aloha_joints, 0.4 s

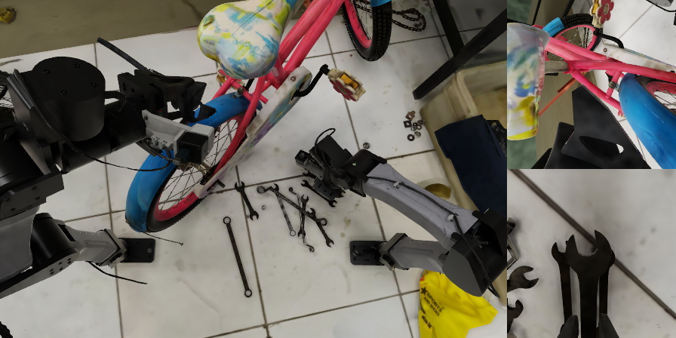R joints 42 89 57 -53 1 -14, 204 -205 58, 6 5 -100, 82 -57 2, 18. L joints -47 96 143 -79 -1 69, 261 112 471, 59 -61 -53, -59 13 -80, 52. Camera 64 10 881, 21 -1 -98, 1 -100 1
[-0.824, 1.668, 2.493, -1.372, -0.011, 1.205, 0.57, 0.727, 1.556, 0.995, -0.918, 0.018, -0.241, 0.19]

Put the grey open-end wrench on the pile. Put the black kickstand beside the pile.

[-0.993, 1.731, 2.558, -1.362, -0.099, 1.235, 0.13, 0.562, 1.483, 0.903, -0.836, -0.057, -0.426, 0.00]
